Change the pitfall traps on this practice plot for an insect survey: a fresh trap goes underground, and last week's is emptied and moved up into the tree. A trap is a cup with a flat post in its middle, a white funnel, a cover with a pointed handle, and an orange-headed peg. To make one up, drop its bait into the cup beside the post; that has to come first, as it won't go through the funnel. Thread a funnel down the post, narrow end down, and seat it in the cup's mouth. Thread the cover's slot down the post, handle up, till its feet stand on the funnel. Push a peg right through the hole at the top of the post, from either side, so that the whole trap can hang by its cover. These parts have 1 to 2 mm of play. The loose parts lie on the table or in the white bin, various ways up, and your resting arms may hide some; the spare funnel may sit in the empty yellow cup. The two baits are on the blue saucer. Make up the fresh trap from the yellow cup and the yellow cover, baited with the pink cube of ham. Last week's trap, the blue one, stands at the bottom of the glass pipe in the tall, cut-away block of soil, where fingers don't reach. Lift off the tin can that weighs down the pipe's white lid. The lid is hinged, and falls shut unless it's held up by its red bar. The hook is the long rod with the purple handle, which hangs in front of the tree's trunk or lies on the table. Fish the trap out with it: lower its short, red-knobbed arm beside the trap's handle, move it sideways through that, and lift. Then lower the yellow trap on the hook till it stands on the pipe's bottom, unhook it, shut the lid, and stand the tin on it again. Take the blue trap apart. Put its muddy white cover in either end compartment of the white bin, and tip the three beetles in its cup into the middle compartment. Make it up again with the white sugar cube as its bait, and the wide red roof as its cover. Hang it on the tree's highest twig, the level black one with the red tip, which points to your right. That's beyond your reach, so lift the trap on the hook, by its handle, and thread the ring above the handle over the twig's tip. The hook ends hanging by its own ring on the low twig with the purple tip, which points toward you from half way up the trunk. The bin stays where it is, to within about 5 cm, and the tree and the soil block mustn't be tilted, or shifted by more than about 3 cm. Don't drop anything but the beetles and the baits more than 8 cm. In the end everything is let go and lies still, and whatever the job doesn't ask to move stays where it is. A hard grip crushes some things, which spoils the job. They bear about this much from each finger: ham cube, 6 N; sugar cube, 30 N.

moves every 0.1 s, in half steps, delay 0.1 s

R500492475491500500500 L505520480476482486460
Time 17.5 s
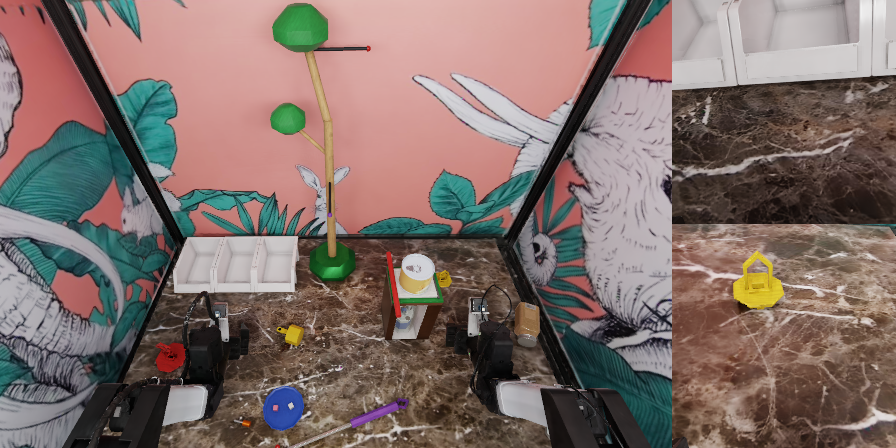C545 R589703362512546588599490491092 L426706361483546587598519509091

R498484451481500501500 L510540458450464471460
R491468407477498501500 L529514461441446455460
R484466374474496501500 L538486466438434447480
R474480347469492501500 L542480459434430446489
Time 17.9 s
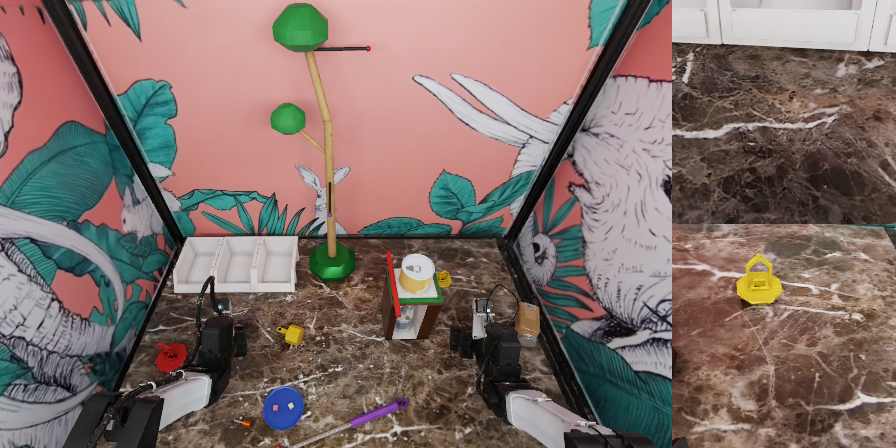C545 R588696355512548587599490492092 L431707361481563575598507519038

R462494336464488503500 L539488444427428450500
R446468373461480503500 L542506439423432449500
R434440410460476505500 L550516441419436447500
R424400464462470506500 L561520445421438444500
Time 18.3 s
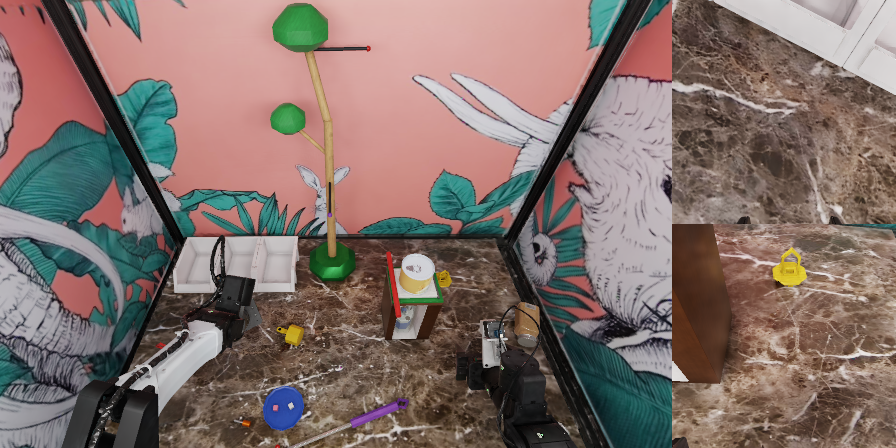C545 R581683335503552586600491502092 L440698363483584551587488547033

R416374494470468508500 L569516452425438441500
R416384530474470509500 L572518454426440440500
R415394557478474506500 L573522456426440440500
R422426585481480505500 L569524463428442441500
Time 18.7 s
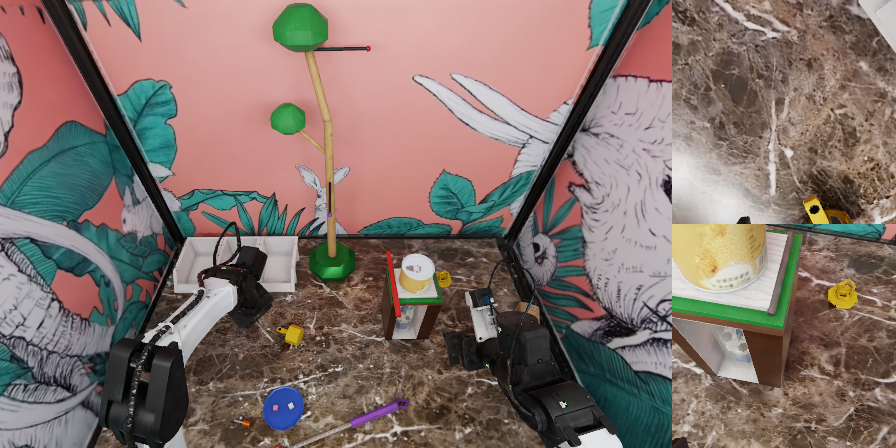C545 R567661338487561579598495519092 L451700364501598521567484573033

R428446602485484503500 L564524472430442444500
R445464593489490503500 L547524478441452455500
R453466583496494502500 L535522483451460465500
R472472546 L521510480464474478500
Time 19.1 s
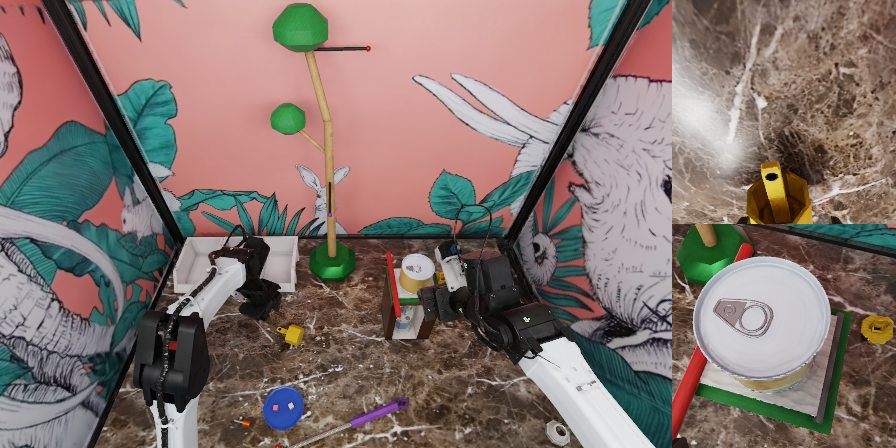C545 R557655356481568571596498527092 L459705365524597498544491590033

R485478519 L513500477476484486500
R495482502 L507494479483490493500
R496482500 L504494481486494497500
R495482502 L500496484488494498500
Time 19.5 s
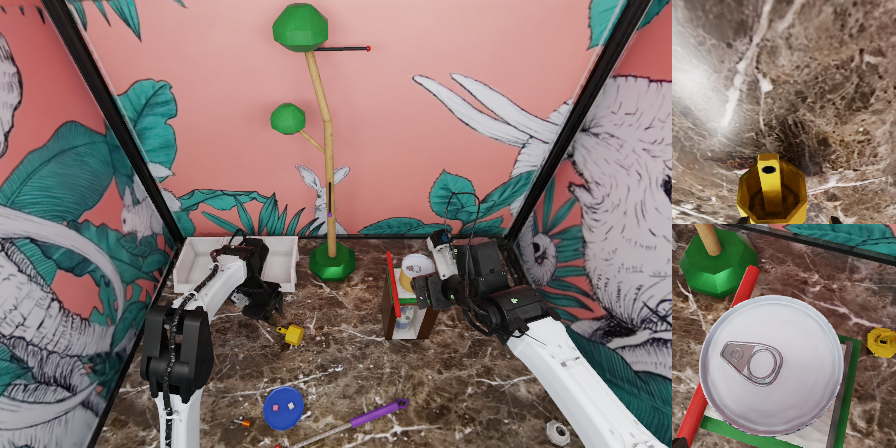C545 R554654360481569570596499528092 L462706364530595492537496593033

R495484502 L499496486489496499500
R495490502 L499500486489496499500
R497496501 L497502489491498500500
L497504494
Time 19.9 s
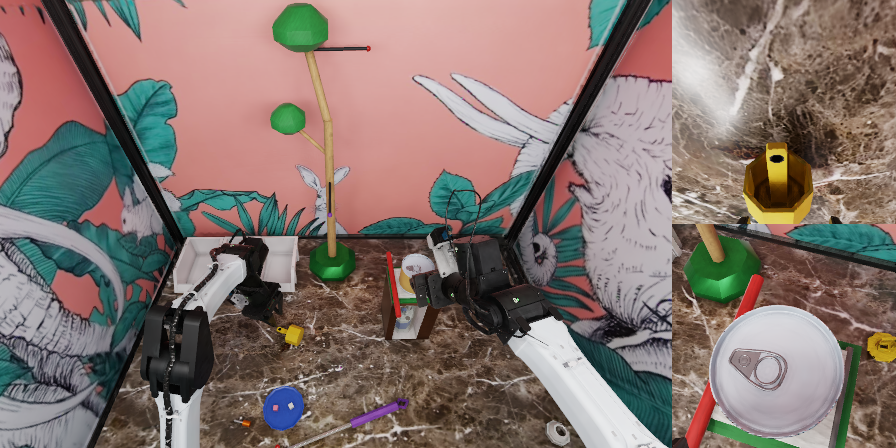C545 R554652360480568571596499528092 L462705363531594490535498594033

L498502496
hold
hold
hold
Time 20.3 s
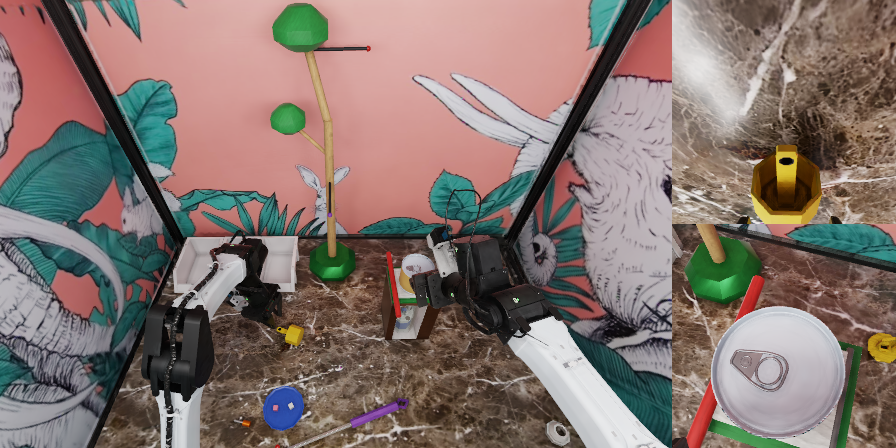C545 R554652360480567571596499528092 L461705362532594487534501594033

hold
R495510513500498500500 L502520504504500500500
R488522525502496501500 L505538507
R484530532 L509552505
R483534538 L511554504
R485536535 L513554501
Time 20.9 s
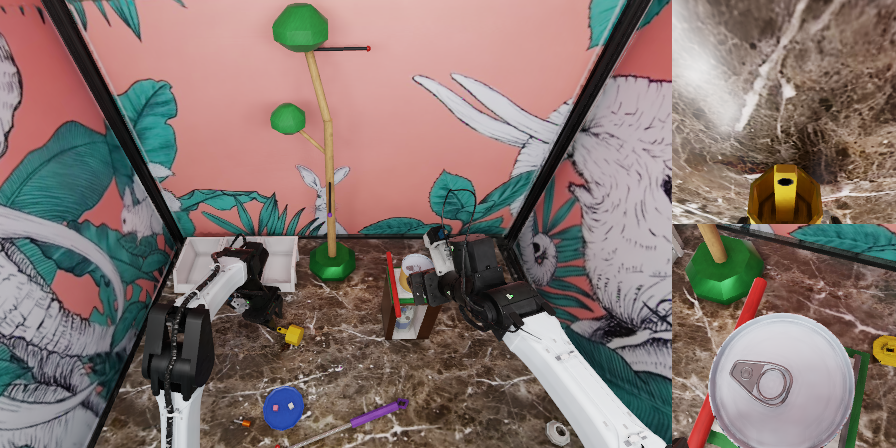C545 R552654362479568571596500529092 L461709362532594488534501594033

R487538532 L514550496
R491532525 L515538497
R492530523 L513524501
R493528521 L510514503
